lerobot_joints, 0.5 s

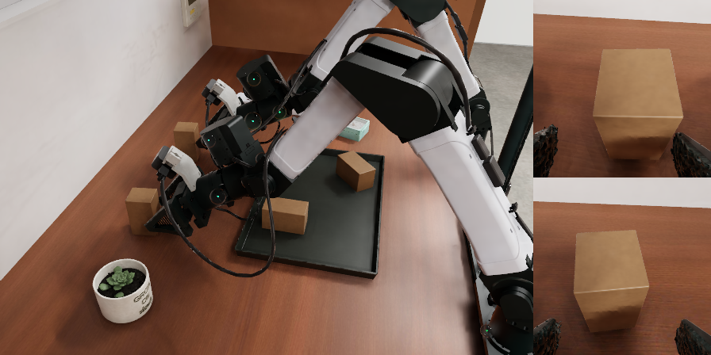R joints 17 124 69 25 16 6, 552 -129 62, 87 -2 -49, 0 -100 4, 70. L joints -20 129 72 26 -26 -10, 556 127 50, 87 15 -47, 14 -99 -6, 69. Camera 242 695 571, 17 -79 -58, -98 -21 0
{"right_j1.pos": 16.7, "right_j2.pos": 124.3, "right_j3.pos": 69.2, "right_j4.pos": 24.9, "right_j5.pos": 16.2, "right_j6.pos": 6.1, "right_grip.pos": 78, "left_j1.pos": -20.0, "left_j2.pos": 129.0, "left_j3.pos": 72.4, "left_j4.pos": 25.7, "left_j5.pos": -26.4, "left_j6.pos": -9.8, "left_grip.pos": 77}

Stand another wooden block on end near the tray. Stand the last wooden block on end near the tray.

{"right_j1.pos": 25.2, "right_j2.pos": 106.6, "right_j3.pos": 77.1, "right_j4.pos": -34.7, "right_j5.pos": 24.1, "right_j6.pos": 39.8, "right_grip.pos": 78, "left_j1.pos": -23.1, "left_j2.pos": 114.2, "left_j3.pos": 84.3, "left_j4.pos": -28.2, "left_j5.pos": -16.2, "left_j6.pos": -22.4, "left_grip.pos": 78}
